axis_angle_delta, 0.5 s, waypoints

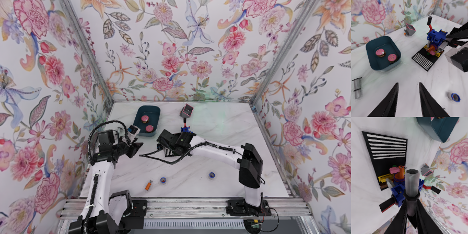R 301 35 169, 69 -9 -72, 72 20 67, 16. L 271 258 189, 65 -51 -56, -62 -78 -2, 41. Camera -124 71 882, 63 -1 -77, 0 -100 1

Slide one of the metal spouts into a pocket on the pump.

right position: 0.6 0.3 -2.5; rotation: -0.29 -0.91 -0.29 1.8; gripper: 0.0
left position: 0.0 0.0 0.0; rotation: -0.36 -0.78 -0.51 0.1; gripper: 4.2
